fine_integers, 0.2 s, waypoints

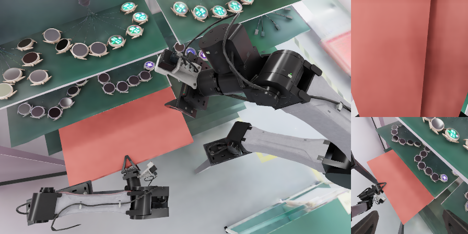R 156 -133 509, 43 61 -67, 85 -52 7, 89. L 110 103 32, 100 -2 -1, -1 0 -100, 59. Camera -64 -68 950, 31 -10 -94, -30 -95 0
15613,-13339,50941,-22385,-13022,-10496,8927,10993,10251,3152,-12024,12310,-12220,5901

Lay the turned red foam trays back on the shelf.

15610,-13341,50924,-22387,-13022,-10490,8960,11152,10764,3259,-12151,12104,-12034,1795
